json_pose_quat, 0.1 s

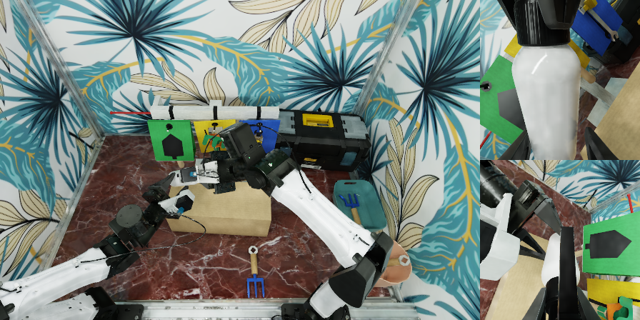R 285 27 334, 31 72 -62, 82 13 56, 29. L 306 101 265, 91 -42 -1, -26 -54 -80, 55. Camera -108 -64 896, 62 -2 -78, 0 -100 2
{"right": {"position": [0.285, 0.027, 0.334], "rotation": [0.081, -0.498, -0.748, -0.430], "gripper": 0.029}, "left": {"position": [0.306, 0.101, 0.265], "rotation": [0.170, -0.551, 0.447, -0.684], "gripper": 0.055}}

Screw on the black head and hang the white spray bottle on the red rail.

{"right": {"position": [0.282, 0.031, 0.327], "rotation": [0.090, -0.501, -0.751, -0.421], "gripper": 0.018}, "left": {"position": [0.305, 0.099, 0.266], "rotation": [0.168, -0.549, 0.448, -0.685]}}
